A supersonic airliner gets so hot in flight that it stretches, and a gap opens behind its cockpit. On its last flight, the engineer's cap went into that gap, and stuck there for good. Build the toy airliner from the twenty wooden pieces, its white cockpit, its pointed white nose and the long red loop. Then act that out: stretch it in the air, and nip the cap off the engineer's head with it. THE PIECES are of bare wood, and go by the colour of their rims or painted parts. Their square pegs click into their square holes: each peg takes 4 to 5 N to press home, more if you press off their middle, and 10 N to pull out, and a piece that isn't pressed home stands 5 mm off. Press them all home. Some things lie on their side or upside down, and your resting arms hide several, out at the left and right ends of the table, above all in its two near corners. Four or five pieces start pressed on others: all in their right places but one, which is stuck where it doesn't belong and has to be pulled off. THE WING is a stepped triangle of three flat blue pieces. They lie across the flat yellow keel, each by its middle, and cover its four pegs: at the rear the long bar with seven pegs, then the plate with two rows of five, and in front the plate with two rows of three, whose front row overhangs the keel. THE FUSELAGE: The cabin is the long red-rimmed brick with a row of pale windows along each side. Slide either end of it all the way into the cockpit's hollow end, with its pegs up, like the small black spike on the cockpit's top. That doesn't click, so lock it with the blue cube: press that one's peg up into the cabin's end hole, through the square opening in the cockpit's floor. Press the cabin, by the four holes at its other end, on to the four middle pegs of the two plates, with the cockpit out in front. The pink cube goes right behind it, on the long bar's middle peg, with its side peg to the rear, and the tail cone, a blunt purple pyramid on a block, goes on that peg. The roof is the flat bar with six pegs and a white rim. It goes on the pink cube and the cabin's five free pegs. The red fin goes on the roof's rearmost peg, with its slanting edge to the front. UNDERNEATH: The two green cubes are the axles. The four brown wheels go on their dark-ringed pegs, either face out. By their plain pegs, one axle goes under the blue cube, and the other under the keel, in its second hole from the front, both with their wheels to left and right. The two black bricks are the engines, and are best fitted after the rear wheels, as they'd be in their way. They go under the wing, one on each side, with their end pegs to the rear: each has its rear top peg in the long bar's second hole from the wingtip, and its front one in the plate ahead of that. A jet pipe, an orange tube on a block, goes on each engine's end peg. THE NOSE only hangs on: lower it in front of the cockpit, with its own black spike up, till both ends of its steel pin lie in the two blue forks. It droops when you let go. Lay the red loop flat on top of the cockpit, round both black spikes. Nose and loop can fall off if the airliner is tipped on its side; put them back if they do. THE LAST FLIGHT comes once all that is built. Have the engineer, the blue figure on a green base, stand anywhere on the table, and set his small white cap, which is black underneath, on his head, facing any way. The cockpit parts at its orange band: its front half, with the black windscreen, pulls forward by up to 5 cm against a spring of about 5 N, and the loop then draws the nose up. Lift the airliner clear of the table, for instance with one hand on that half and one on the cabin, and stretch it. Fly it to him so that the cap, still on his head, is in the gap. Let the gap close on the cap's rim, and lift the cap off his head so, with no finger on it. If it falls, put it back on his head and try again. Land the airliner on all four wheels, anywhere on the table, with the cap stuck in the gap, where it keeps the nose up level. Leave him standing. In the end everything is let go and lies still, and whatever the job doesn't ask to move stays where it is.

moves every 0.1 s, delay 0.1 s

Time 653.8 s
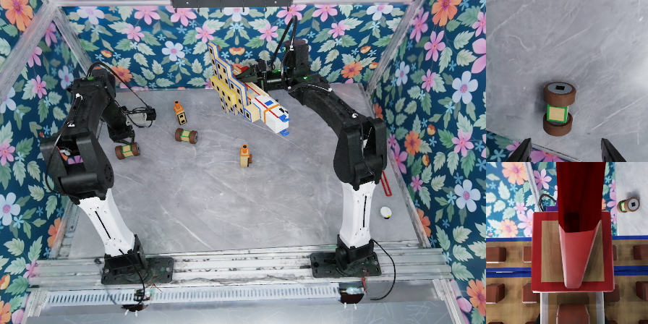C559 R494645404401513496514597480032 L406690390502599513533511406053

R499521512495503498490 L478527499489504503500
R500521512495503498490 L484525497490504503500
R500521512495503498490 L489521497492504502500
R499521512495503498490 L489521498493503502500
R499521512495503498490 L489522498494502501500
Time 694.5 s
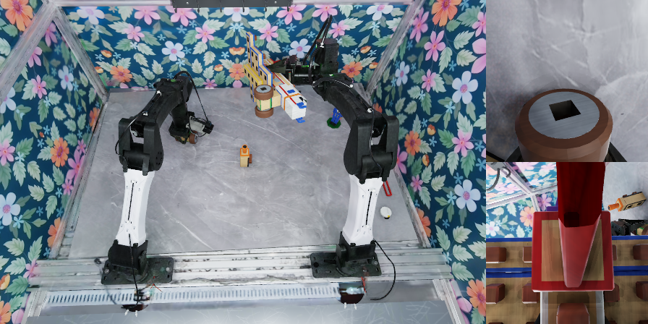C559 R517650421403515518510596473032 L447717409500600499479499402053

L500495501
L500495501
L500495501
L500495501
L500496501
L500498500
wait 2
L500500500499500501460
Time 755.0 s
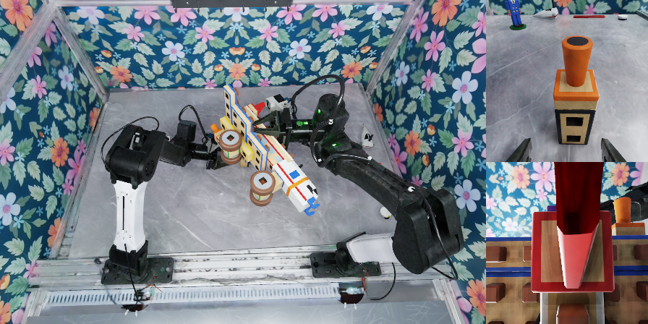C559 R504636355400501497501600498032 L495711384596526503503501400053

L497498496500501499500
L494492493502502499500
L502498495501502499500
L510500499501502500500
L515502503
L513502504
L511502505
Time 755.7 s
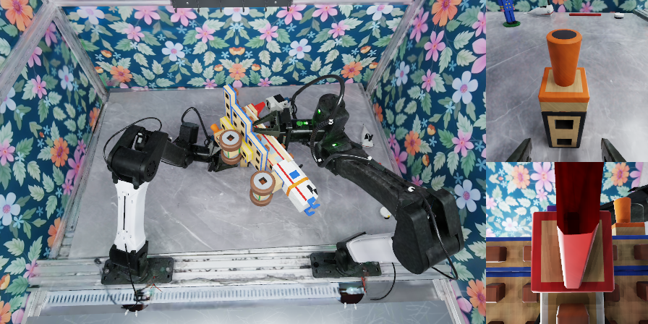C559 R504636355400501497501600498032 L497713382596527500501499400053

L510500506
L510498507503498499500
L510496505503499499500
L508495503503499498500
L507495504503500498500
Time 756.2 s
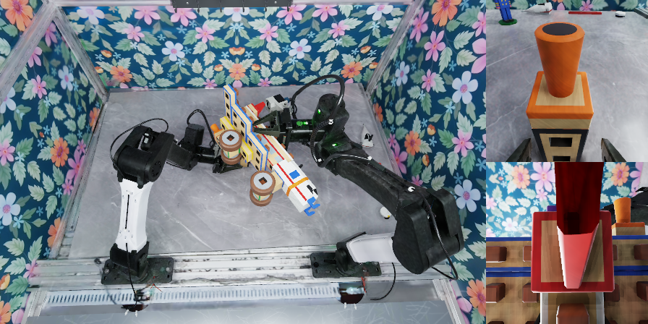C559 R504636355400501497501600498032 L501714382596527500501499400053

L507497504
L506500503
L506499504
L505498505
L504496506
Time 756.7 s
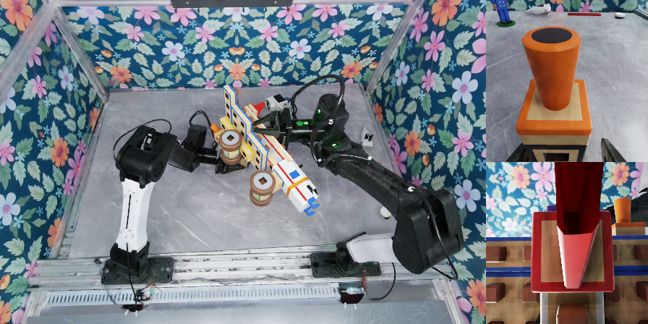C559 R504636355400501497501600498032 L503715381596527500500499400053

L504496506
L503496506
L503496506
L502496505
L502496505
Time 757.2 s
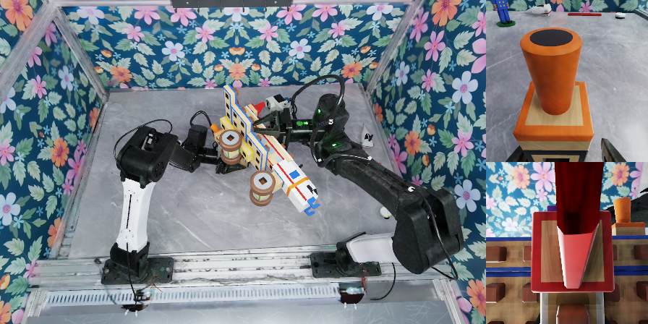C559 R504636355400501497501600498032 L503715382596527500501499400053

L502496505
L502496505
L502496505
L502496505
L502497505
L501498503
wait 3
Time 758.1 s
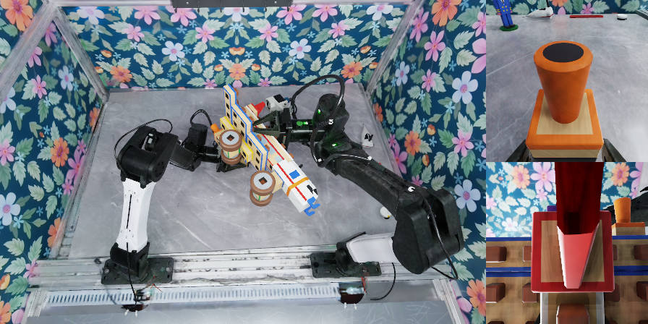C559 R504636355400501497501600498032 L504714383597526501501501400053

L500500500500500500460
L500500500500500500460
L500500500500500500466
L500500500500500500469
L500500500500500500469
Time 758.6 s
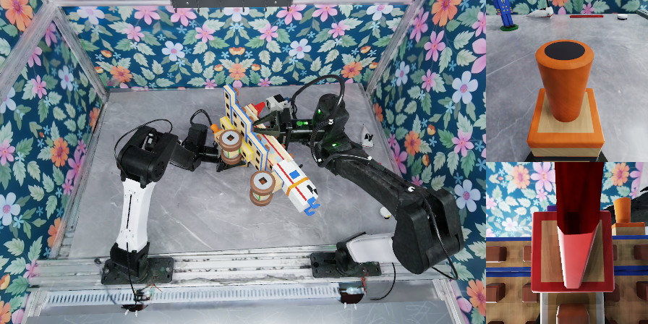C559 R504636355400501497501600498032 L504714383597526501501501400032

L500500500500500500469
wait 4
L501489502502500500490
L502477504504500499490
L502466506504500498490
L502455507505500498490
L494441507502499498490
L486434505498498498490
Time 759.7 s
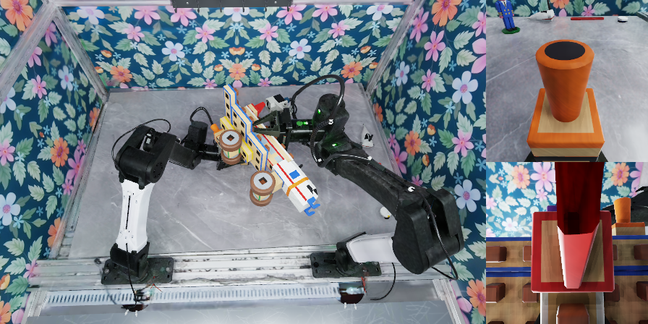C559 R504636355400501497501600498032 L504710384597526501501501400032

L471438499490496499490
L459447493484495500490
L448453488478494499490
L444458481474494498490
L446459473471494496490
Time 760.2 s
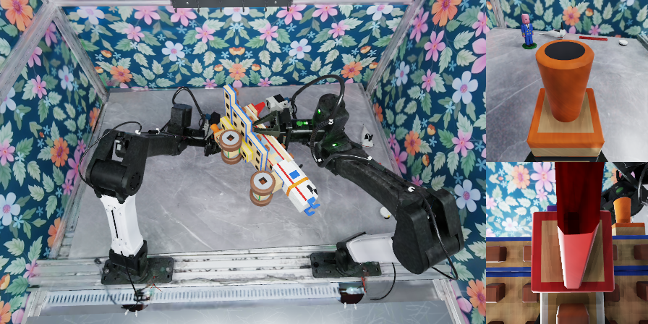C559 R504636355400501497501600498032 L493689386596526507510492401032

L448458468471494495490
L452456463471494493490
L455455460472494492490
L459456457472494490490
L462457454472493488490
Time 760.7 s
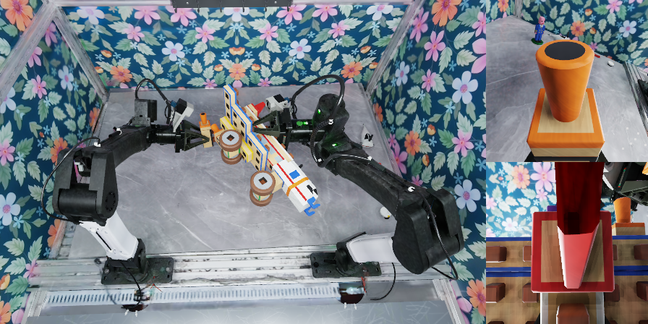C559 R504636355400501497501600498032 L472674379596524514522464410032

L469460454472493488490
L476461454472494488490
L491465461475495491490
L501470466476496494490
L510472472478496496490
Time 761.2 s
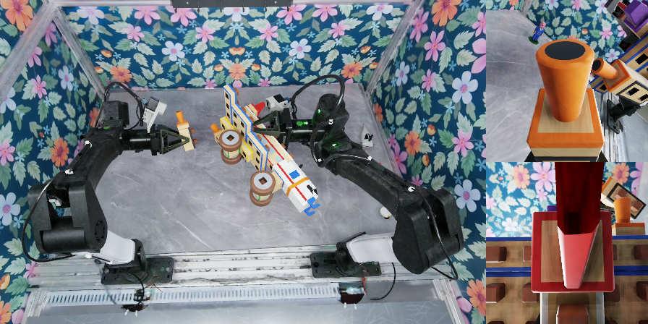C559 R504636355400501497501600498032 L462661367596520519528438426032

L514475477477495497490
L518476481477494497490
L517474485478492497490
L516471488480490495490
L514467489481489494490
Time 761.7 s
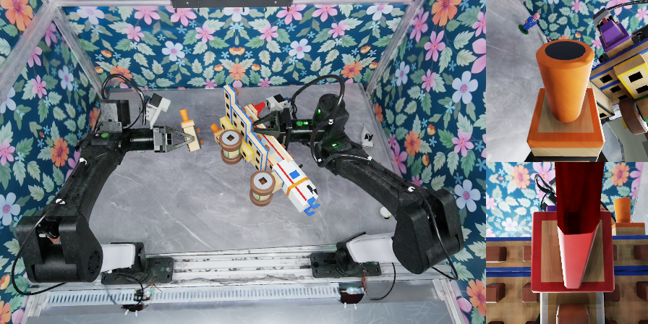C559 R504636355400501497501600498032 L468651360596521520529421446032

L514464487481488491490
L513460486481488489490
L511458484481489487490
L510454483482490485490
L508453481482491482490
